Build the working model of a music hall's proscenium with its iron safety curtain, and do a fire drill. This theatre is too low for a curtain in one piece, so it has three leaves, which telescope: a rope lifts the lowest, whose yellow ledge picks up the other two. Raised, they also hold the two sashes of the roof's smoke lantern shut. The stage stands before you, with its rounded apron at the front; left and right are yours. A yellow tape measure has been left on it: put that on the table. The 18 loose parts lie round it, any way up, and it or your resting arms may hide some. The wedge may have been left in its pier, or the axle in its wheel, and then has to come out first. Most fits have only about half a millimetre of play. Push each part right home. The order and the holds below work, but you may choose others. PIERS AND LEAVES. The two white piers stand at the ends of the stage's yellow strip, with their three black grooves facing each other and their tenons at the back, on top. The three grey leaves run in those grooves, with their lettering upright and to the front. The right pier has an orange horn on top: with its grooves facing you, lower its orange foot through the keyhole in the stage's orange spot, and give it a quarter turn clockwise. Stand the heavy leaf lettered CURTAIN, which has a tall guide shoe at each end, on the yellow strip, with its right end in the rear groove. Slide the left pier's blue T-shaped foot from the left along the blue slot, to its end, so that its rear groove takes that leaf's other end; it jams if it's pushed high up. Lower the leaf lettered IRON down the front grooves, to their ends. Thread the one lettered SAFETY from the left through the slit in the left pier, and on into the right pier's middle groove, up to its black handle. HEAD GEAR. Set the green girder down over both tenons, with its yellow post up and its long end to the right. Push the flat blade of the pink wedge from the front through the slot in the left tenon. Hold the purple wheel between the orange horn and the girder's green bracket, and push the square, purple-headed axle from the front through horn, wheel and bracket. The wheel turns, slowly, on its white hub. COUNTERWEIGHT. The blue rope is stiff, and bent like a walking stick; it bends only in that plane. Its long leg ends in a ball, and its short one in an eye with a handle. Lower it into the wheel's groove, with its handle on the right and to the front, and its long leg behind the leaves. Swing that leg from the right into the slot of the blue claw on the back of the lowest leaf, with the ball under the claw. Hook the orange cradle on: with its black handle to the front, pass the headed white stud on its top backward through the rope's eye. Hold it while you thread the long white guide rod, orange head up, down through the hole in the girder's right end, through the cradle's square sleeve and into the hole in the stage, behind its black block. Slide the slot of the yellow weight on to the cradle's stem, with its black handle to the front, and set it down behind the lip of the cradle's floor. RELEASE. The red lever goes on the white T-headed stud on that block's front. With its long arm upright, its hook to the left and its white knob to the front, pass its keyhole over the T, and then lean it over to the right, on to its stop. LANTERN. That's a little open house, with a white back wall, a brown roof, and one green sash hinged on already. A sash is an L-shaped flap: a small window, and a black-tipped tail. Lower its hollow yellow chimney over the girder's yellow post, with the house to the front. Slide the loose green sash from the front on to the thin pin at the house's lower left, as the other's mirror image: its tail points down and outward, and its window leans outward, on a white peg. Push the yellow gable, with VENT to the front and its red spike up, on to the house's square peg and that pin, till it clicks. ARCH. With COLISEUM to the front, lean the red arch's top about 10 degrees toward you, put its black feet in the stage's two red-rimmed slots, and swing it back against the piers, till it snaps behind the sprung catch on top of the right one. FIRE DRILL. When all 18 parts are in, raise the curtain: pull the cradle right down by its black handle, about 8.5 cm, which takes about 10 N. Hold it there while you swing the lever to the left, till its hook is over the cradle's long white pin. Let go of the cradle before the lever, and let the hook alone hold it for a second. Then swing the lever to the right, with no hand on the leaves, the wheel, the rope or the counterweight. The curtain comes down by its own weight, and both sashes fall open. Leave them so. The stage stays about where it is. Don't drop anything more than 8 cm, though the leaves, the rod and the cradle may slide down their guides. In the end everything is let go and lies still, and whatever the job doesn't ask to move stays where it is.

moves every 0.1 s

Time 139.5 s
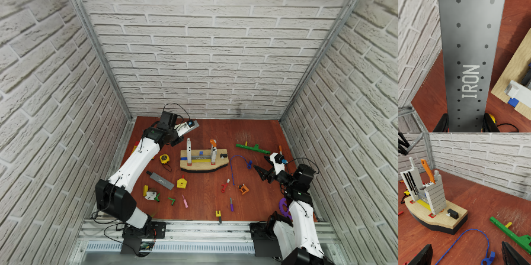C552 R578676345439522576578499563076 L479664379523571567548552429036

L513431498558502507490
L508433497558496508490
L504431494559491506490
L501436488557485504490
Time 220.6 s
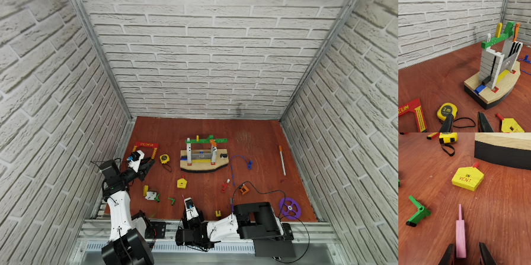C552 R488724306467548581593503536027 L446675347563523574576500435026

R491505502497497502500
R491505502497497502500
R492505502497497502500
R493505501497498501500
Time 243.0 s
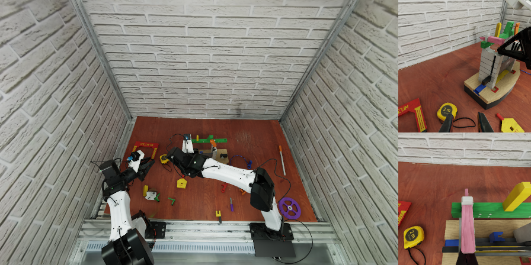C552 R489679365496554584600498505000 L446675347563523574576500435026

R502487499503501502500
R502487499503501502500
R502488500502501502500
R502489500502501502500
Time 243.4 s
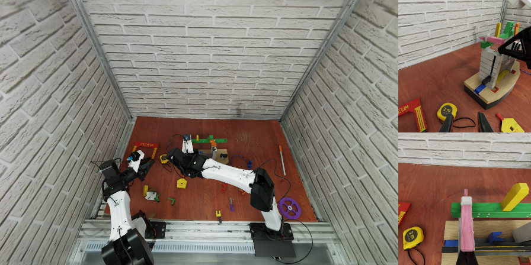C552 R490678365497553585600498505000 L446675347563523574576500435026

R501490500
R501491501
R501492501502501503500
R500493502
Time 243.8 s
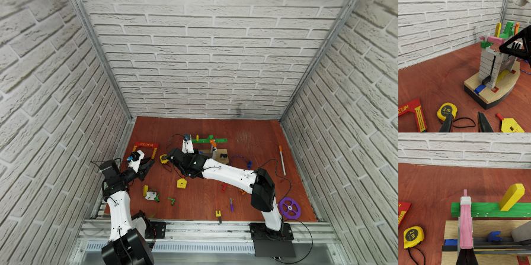C552 R490677365497553585600498505000 L446675347563523574576500435026

R500494502
R500494502
R500495502
R500495502
R500495502
R499495501
R499496501
R499496501
R499496502
R499497502
R499497501
R499497501
R499497501
R499497501
R499497501
R500497501
R500498501
R500498501
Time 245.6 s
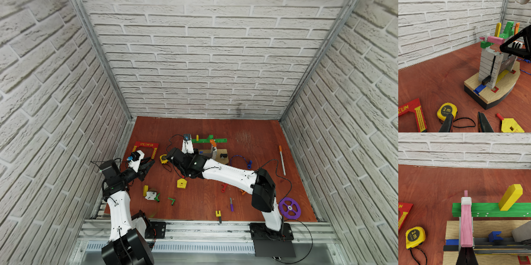C552 R489676364496552585600499505000 L446675347563523574576500435026

R500498501
R500498501
R501502494
R502505487500502501500
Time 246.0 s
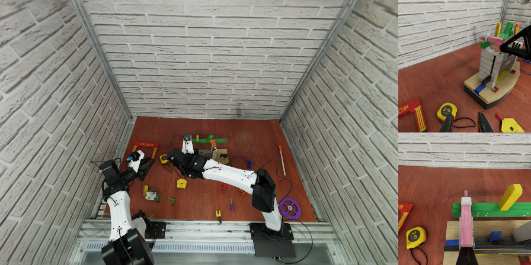C552 R489676364496551586600500505000 L446675347563523574576500435026

R504508476498501499500
R507513469495500496500
R519534460484495489500
R527564452472490480500
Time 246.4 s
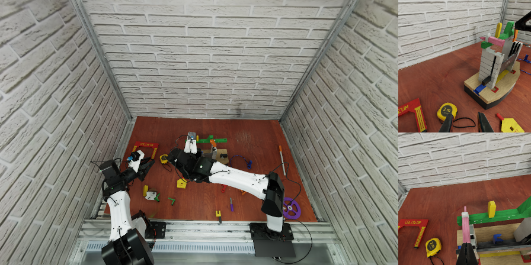C552 R492663359493542590599515501000 L446675347563523574576500435026

R545584449462488474500
R558589447455487473500
R571585448452489476532
R577578450451491479532
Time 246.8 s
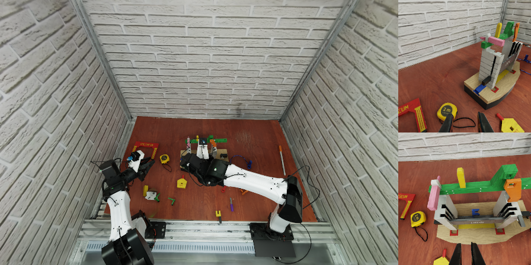C552 R506670350491561579599510505021 L446675347563523574576500435026

R581575452451496482521
R580574450450498484500
R579574448449501485500
R579572446449503487500
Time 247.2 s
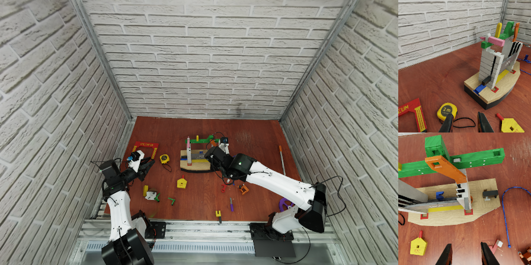C552 R529675347493577563599512497032 L446675347563523574576500435026

R580569444450507490500
R579565441450510493500
R578561440451514495500
R575558439452517498500
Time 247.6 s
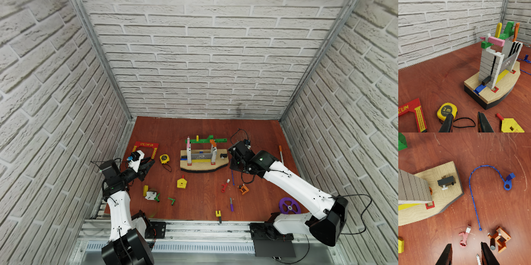C552 R554682344499588547596514476032 L446675347563523574576500435026

R573557438454521500500
R571554437455524503500
R567551436458527505500
R562549437460529508500
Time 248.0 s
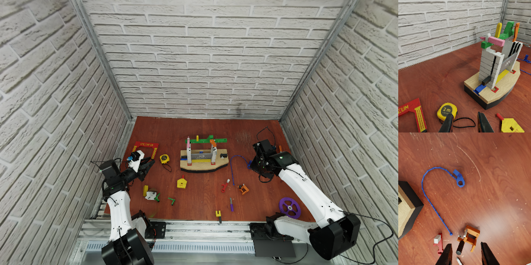C552 R580688340508594534581514443032 L446675347563523574576500435026

R555547437463530511500
R548545439465531514500
R542544442469531516500
R536543445473531519500
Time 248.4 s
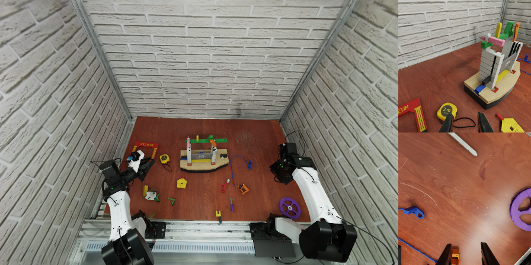C552 R606694333517596522549511413032 L446675347563523574576500435026

R533545448478531521500
R529546453482530522500
R520550458485526524500
R511553463488522525500
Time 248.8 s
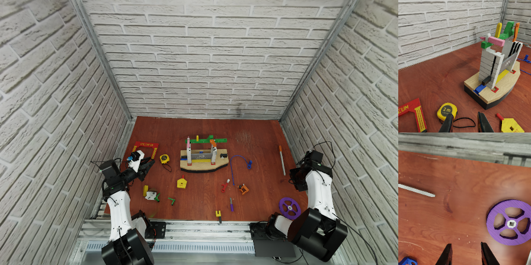C552 R629699325524596515511513401032 L446675347563523574576500435026

R491556465487514527500
R475557467486507528500
R461555471485501529500
R454552472485498530500
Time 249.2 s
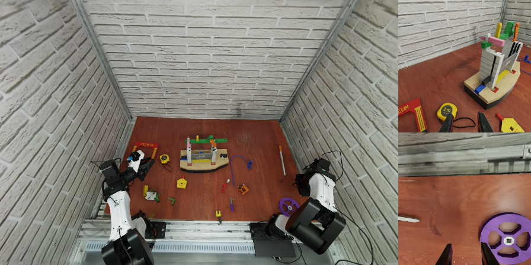C552 R635707321524596511498512401032 L446675347563523574576500435026

R453543475486498529500
R454536476487497528500
R454531477487497528500
R453531476487497528500
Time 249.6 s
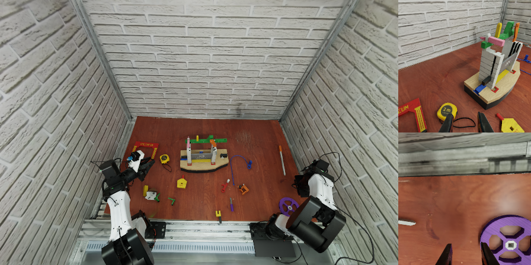C552 R635709321524596511498512401032 L446675347563523574576500435026

R452531475486497528500
R452531475486497528500
R455527475487498527500
R460519478489498523500
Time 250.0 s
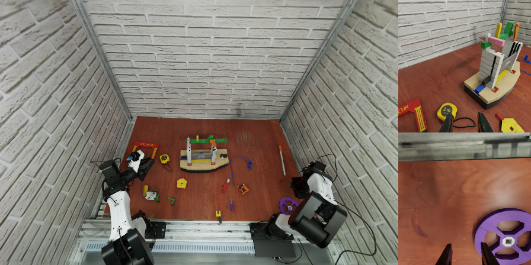C552 R631715318513599506498506400032 L446675347563523574576500435026

R467510482492499518500
R474505485494500514500
R480503487495500510500
R485502489495500508500
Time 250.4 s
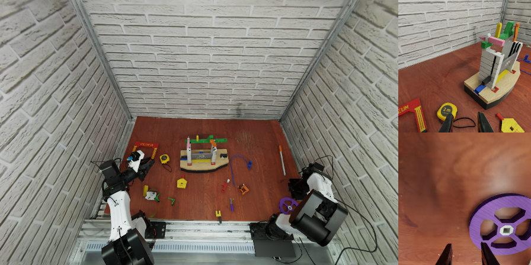C552 R626717317504600505499505400032 L446675347563523574576500435026

R490501491496500505500
R495500493497500503500
R499500496
hold
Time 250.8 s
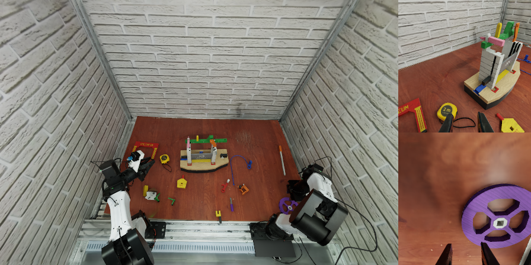C552 R623717315499600501499501400032 L446675347563523574576500435026

hold
hold
R502499501
hold
R502499501
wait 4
R503508500
R504514500
R503516499
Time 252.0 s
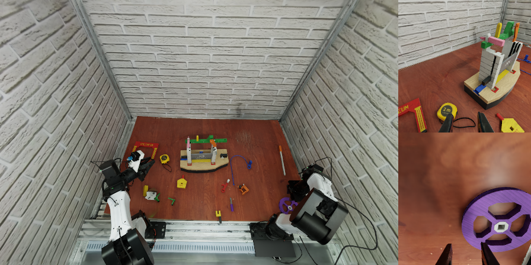C552 R624719315499600501498501400032 L446675347563523574576500435026

R501516499
R501514501
R501511501
R501511501
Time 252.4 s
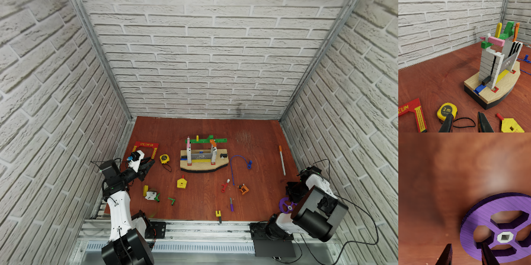C552 R624722314499600501498501400032 L446675347563523574576500435026

R500510501
R500509500
R499509499
R499510499
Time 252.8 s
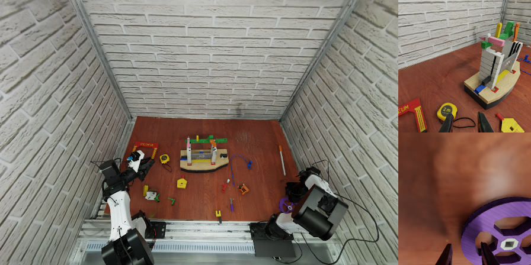C552 R624725315499600501498501400032 L446675347563523574576500435026

R499510499
R499509499
R500506500
R499505500
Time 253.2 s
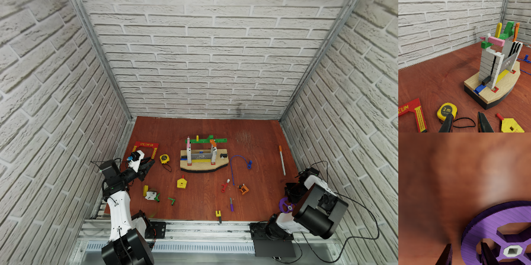C552 R624726315499600501498501400032 L446675347563523574576500435026

R499504499
R498503498
R498503498
R498503498
